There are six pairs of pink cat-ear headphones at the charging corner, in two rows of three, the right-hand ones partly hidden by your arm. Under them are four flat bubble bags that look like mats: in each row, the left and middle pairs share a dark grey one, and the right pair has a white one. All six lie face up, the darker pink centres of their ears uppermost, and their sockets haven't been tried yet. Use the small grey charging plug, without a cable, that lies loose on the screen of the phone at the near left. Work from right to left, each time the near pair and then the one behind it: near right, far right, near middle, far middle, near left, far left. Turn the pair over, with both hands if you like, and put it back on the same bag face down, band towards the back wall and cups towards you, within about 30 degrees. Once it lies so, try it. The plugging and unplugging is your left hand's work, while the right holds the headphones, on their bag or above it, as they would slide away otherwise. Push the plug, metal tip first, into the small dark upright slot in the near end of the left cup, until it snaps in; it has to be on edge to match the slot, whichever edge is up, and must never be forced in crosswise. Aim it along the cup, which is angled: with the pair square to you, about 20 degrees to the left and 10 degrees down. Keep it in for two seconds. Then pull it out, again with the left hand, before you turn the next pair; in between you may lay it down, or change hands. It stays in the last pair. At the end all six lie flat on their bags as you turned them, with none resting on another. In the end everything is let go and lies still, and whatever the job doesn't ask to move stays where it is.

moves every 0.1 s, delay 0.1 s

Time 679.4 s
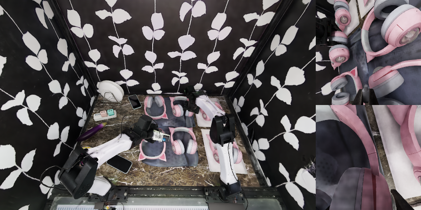C551 R565709405515593532595495469057 L502692352561566543481565427010

R504511496497501497490 L469510466484491506490
R502506497 L466514465482489507490
R501501498 L472515467484491506490
L470516466483491506490
L467519464482490507490
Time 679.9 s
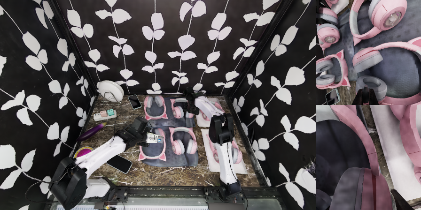C551 R567712404519594530594491468057 L490693345548578541488552416010

L472517467484491506490
L470517465484490506490
L468518463483489506490
L472516467485491505490
L471517465484490506490
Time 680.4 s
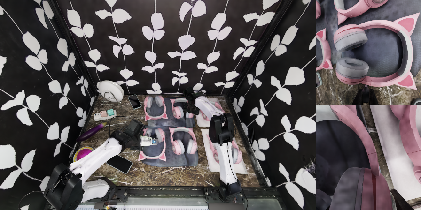C551 R567712404519594529594491468057 L477698337532588534498537407010

L469517464483490507490
L473516466485491505490
L470516464484490506490
L469517462483489506490
L474515466485491505490
